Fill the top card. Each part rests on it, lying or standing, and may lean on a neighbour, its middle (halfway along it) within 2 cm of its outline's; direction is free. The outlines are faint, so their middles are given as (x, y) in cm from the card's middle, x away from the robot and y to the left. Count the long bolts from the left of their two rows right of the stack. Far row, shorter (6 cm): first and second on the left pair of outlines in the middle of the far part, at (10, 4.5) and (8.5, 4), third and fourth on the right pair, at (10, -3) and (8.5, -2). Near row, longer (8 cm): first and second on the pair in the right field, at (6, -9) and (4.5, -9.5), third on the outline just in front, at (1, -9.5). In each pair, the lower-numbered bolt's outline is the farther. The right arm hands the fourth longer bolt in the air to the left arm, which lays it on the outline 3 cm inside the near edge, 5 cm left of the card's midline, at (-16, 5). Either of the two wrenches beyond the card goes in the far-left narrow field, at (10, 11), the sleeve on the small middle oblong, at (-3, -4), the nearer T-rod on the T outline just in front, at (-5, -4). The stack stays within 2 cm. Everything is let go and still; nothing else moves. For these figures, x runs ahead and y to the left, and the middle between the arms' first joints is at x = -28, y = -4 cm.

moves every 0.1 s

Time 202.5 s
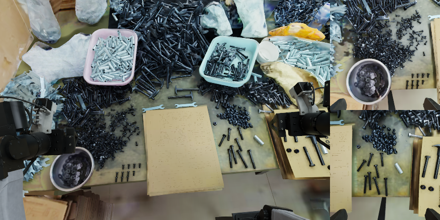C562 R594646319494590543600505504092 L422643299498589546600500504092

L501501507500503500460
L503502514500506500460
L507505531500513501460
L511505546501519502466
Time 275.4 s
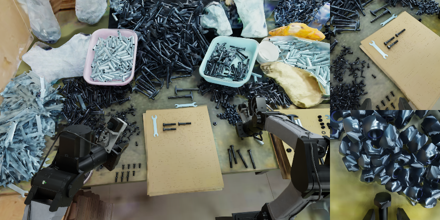C562 R586720340497598520599501511027 L466656301543569558580501440034

R499503499
R499503499
R499502499
R499502499
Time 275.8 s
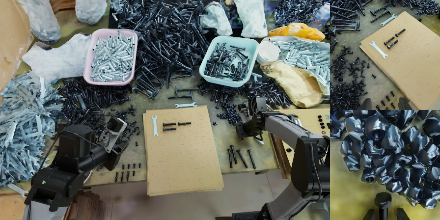C562 R586720340497598520599501512027 L466656301543569558580501440034

R499502499499500500472
R500502498499500500472
R500502497498500500490
R500503496498500500492
R500503496498500500492
R500502496498500500492
R500502497
R500502497
R500493500501500500492
R500483503504501500492
R500467507509500500492
R500452510514501501492
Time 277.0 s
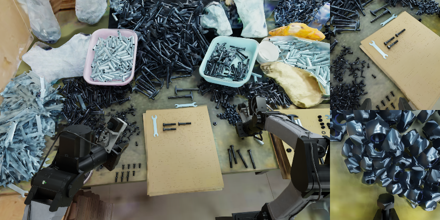C562 R586719341496598521599501512009 L466656301543569558580501440034

R490439516517494500492
R480432520518488500492
R455441523513472498492
R433448525509459496492
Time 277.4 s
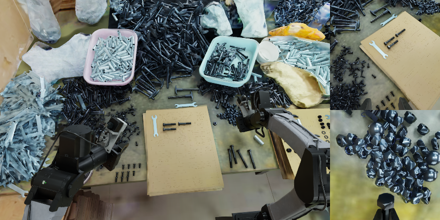C562 R580706347494594533597497526009 L466656301543569558580501440034

R408459520505445495492
R398476510500438493492
R396489494496436492492
R397492483496435492492
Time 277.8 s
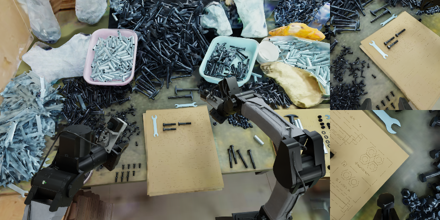C562 R548702354482595526564491577009 L466656301543569558580501440034

R408496474496440493492
R418500468496444494492
R439508467494455495492
R455514468492464495492
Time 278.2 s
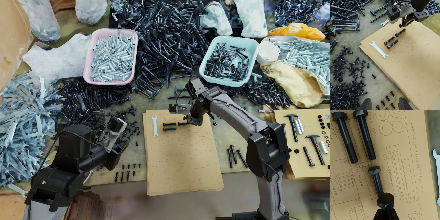C562 R522708348478597511514492599009 L466656301543569558580501440034

R476514474492477496492
R487512480493485497492
R495505485494492498492
R495501488495495499492
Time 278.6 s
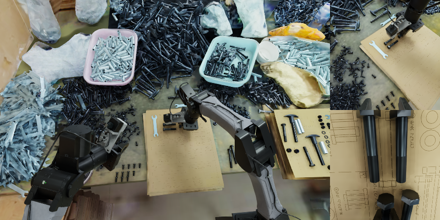C562 R519717344482598501500499600009 L466656301543569558580501440034

R494495490496497500492
R494495490497498500492
R494495490497498501492
R494495490497498501492
R494495490497498501492
R494495490497498501492
R494495490497498501492
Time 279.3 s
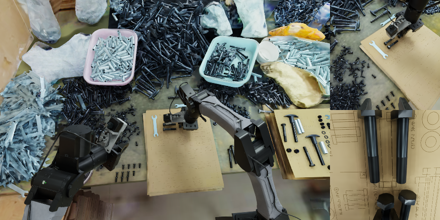C562 R519717344482598500499499600009 L466656301543569558580501440034

R495495490497498501492
R495495491497499500492
R497496494
R499495498
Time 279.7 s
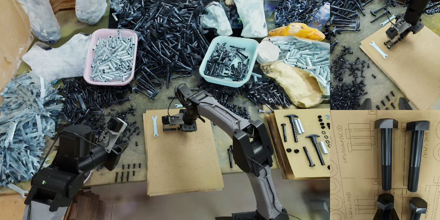C562 R517716341482598497497503600009 L466656301543569558580501440034

R501496502
R502496503
R501496504
R501497504
R501497504
R501497504
R500497504
R500497503
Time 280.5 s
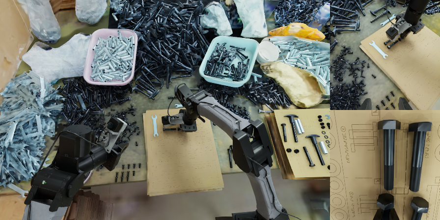C562 R517716340482598496497503600009 L466656301543569558580501440034

R500498502
R501499501
R500499501
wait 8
R501499501501500500514
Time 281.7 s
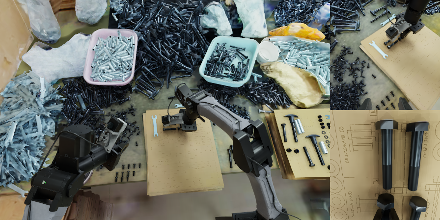C562 R517716341482598497497503600010 L466656301543569558580501440034

R500499501501500500512
R500499501501500500509
hold
hold
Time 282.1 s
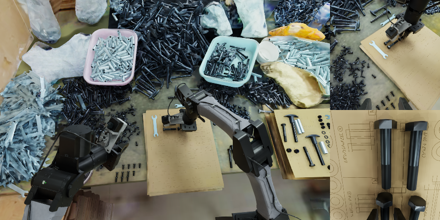C562 R517716341483598497497502600020 L466656301543569558580501440034

hold
R499491501501500502500
R499484502503499503500
R497473503505499504500
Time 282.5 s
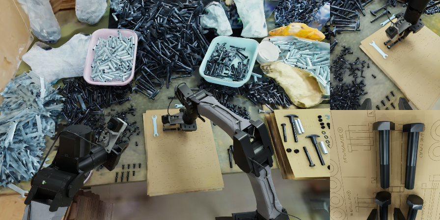C562 R517714341482598499497501600020 L466656301543569558580501440034

R496464504507499505500
R501460502507504506500
R508460500507509505500
R525464491504524505500
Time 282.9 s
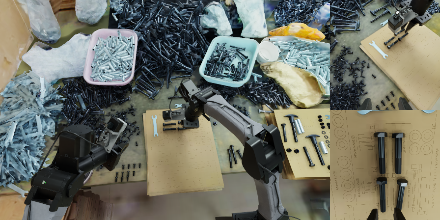C562 R518702341477597506502494600020 L466656301543569558580501440034

R539467487503537505500
R556473479502552507500
R564476477503563510500
R568487470504569513500
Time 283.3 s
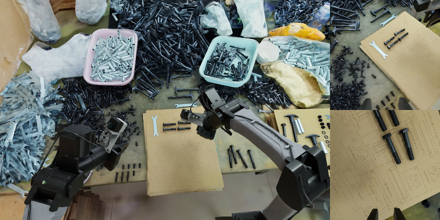C562 R536694329479596518548495587020 L466656301543569558580501440034

R567494469505573516500
R561506470506571518500
R555513473507568519500
R544520479506559517500
